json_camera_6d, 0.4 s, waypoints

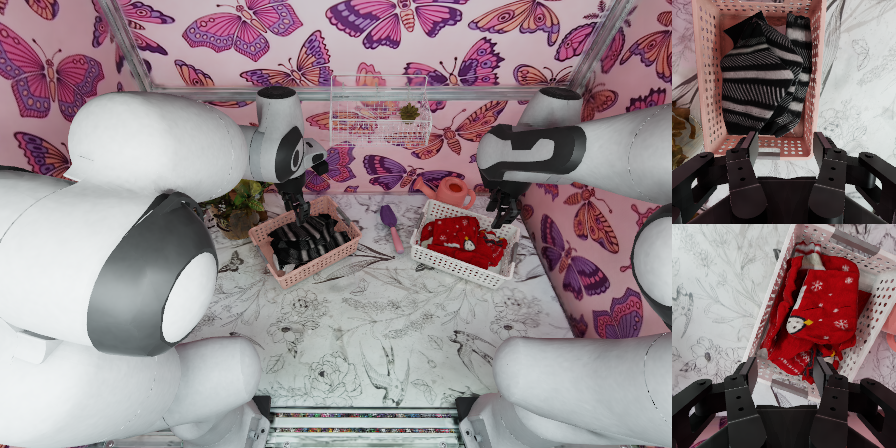R 400 -22 856, 0 65 76, 7 -76 64, 50. L -105 -28 863, 1 64 77, 57 63 -53, 50. Camera 890, 0 -64 -77
{"right": {"position": [0.400, -0.022, 0.856], "rotation": [-0.998, -0.053, 0.042, 0.067, -0.762, 0.644], "gripper": 0.050}, "left": {"position": [-0.105, -0.028, 0.863], "rotation": [0.825, -0.437, 0.358, 0.565, 0.632, -0.531], "gripper": 0.050}}

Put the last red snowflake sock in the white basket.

{"done": true}
